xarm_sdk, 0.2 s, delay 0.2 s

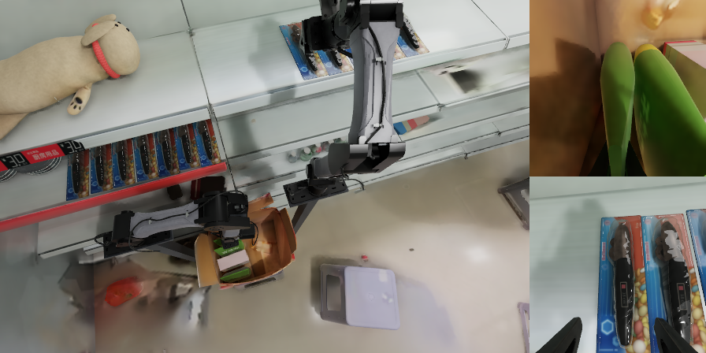R 263 -324 375, 66 7 -75, 0 -100 -9, 66. L -20 57 -305, 10 12 -99, -99 -2 -10, 10. Camera -233 -52 816, 37 -10 -92, -27 -96 0
right.set_servo_cartesian([263.5, -323.8, 374.6, -173.4, -40.9, -4.3])
right.set_gripper_position(610)
left.set_servo_cartesian([-19.6, 56.7, -304.8, -174.2, 6.9, -88.2])
left.set_gripper_position(91)

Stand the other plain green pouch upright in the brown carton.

right.set_servo_cartesian([303.7, -324.8, 361.6, -169.8, -34.8, -5.9])
right.set_gripper_position(612)
left.set_servo_cartesian([-17.2, 55.3, -305.1, -174.0, 6.8, -88.2])
left.set_gripper_position(277)
